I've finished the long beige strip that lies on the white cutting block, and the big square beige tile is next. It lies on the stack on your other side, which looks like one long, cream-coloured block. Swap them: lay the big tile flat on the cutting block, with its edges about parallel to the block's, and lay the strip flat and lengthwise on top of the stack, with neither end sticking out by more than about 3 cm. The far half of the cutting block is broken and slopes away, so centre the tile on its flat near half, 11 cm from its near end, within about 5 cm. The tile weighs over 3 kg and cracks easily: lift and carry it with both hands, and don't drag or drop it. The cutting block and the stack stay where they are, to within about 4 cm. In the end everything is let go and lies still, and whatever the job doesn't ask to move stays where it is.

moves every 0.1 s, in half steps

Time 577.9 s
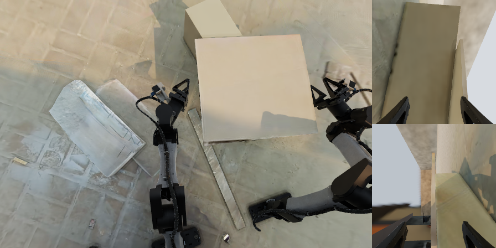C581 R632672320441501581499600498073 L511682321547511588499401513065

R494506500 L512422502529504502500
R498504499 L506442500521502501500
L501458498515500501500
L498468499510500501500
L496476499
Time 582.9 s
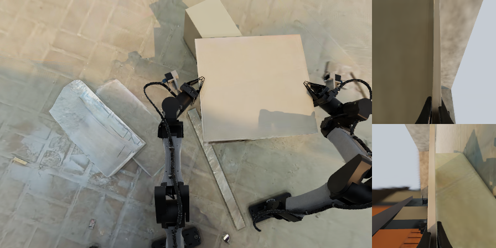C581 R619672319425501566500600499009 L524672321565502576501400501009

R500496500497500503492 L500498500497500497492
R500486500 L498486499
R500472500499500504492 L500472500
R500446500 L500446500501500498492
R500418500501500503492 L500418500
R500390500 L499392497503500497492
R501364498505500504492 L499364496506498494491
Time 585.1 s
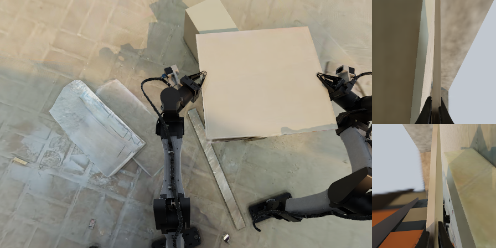C581 R619653319425500566493599492011 L525659322565508575498401513009

R501482498519500488490 L500444500530500506492
R500500500517500489490 L499460502525500507492
R499508502514500490490 L499468502523500506491
R499510502512500489490 L499470502521498505492
R499510502512500491490 L499472502520500505492
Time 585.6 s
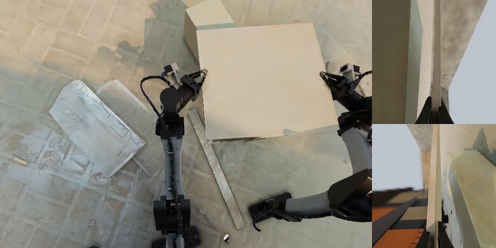C581 R619651319425499566495600497011 L525656322566505575498400508009

R501512503509500493490 L499476502518500504491
R501510503506500496490 L499480502514500503491
R501510503 L502484501512500502492
R501510503 L499486502510500501492
R501510503 L499488502510500501492
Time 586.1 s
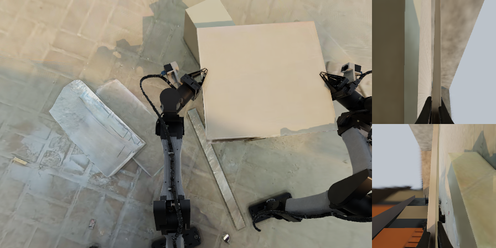C581 R619651319425499566498600500010 L525655322566504575499400505009

R501510503 L499488502510500501491
R501510503 L500488500510500501492
R501510503 L500488500510500501492
R501510503 L500488500510500501492
R501510503 L500488500510500501492
R501508503 L500488500510500501492
R499508502 L500488500508500501492
R499506502 L500488500508500501492
R499504502 L500488500509500499492
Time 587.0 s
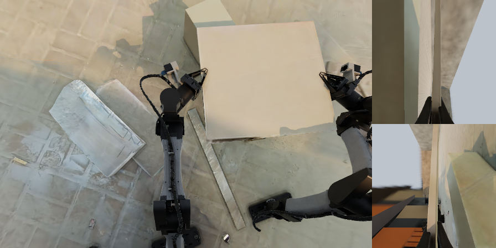C581 R619652319424499565499600500009 L525655322565504576500400505009

L500488500509500499492
L500488500509500499492
L500486500509500499492
R485478499 L486470493509498499492
R472456496500496500492 L472452484509496499491
R438436491500492500492 L440434464507492498492
R405416486500488500492 L409416445507488498491
R366404476500484500492 L372404417509484499492
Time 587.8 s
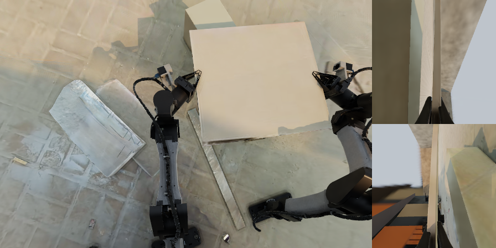C581 R611652320422500562498600497009 L517654319562507578501400508009

R343392464504482499492 L350396401513482498491
R327400454507480498492 L336404387515480499492
R325420449507480498492 L335424383517480500492
R327446450506480500492 L339448384515480499492
R329466455503482499492 L342468389511482498492
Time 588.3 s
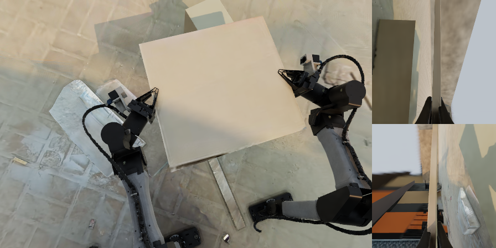C581 R574642315412499548498600499009 L481643298548504588501400505009

R329476457503482499492 L346478395510482497492
R330472459503482499492 L348482396510484497492
R330464458508482501492 L351480393509484499492
R330456459510480501492 L354472392511482500492
R328460465512478502492 L354474392509482499492
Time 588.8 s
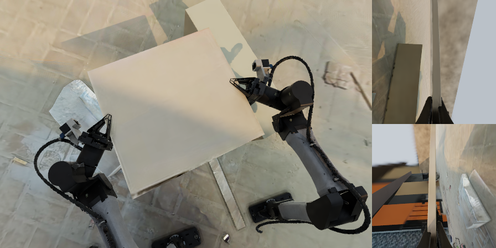C581 R537645308407503536501600494009 L447644277535503594499400504009

R321468471511476504492 L354480392509480499492
R318496474509476503492 L350504395507478498492
R316522474506476502492 L352532397505480498492
R318558476504478501492 L353568406504480495492
R318590481501480498492 L351602416501482492492
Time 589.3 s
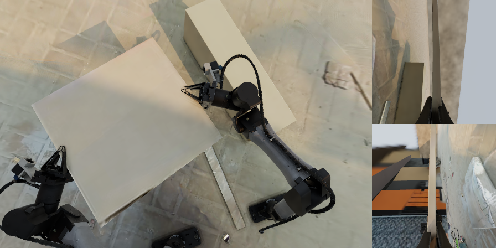C581 R498648300402500519500600499008 L415646254517500598501400500009

R332612484499482496492 L364626427499486491492
R345616484498482495492 L375630433497486490492
R374608485499486497492 L400618446499490491492
R394596488500488500492 L417600454502492494492
R424584493504492501492 L439586468503496497492
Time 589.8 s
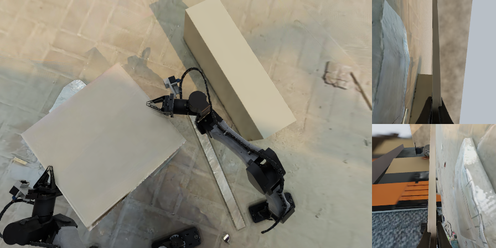C581 R469675295400505507504600495008 L392674240505503600497400503009

R442578497505494504492 L453580477504498499492
R464576500505496504492 L472576490
R476576502505498504492 L480576495
R487568502505498504492 L490568499
R491558501505498504492 L496560499
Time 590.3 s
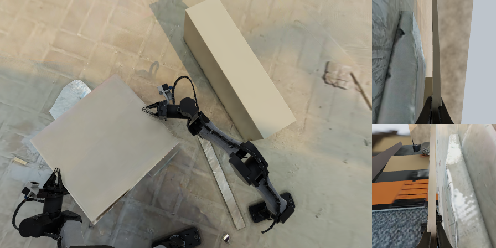C581 R464694295400505505504600495008 L388693238503503600496400503009

R494546500505498504492 L498548499
R494540500505498504492 L499540497
R494536500505498504492 L499538497
R494536500 L499540497
R494538500 L499542497
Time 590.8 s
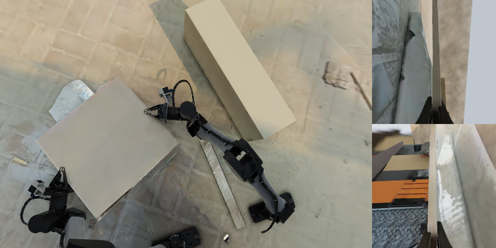C581 R464702295400502505502600497009 L388700238503501600500400501009

R496548499 L501552496502504494492
R496556499 L503564497500502489492
R498564499498498495492 L504576495498502487492
R498576499496500492492 L504584495498502489492
R498586499496500492492 L506592496496502488492
